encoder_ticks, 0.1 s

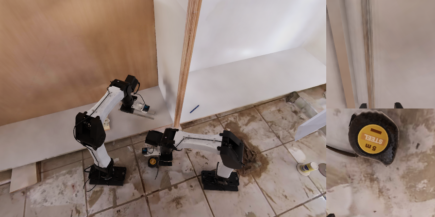R joints 74 98 74 -62 -1 -21, 88 3 107, 0 8 -100, 100 8 0, 94. L joints -18 100 90 -73 1 86, 329 200 170, 11 -4 -99, -96 25 -12, 27. Camera -184 4 992, 54 1 -84, 4 -100 1
2886,3165,2892,1347,2032,1810,94,1842,3185,3075,1213,2055,3030,27

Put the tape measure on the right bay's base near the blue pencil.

2908,3183,2917,1383,2003,1765,95,1842,3185,3075,1213,2055,3030,28
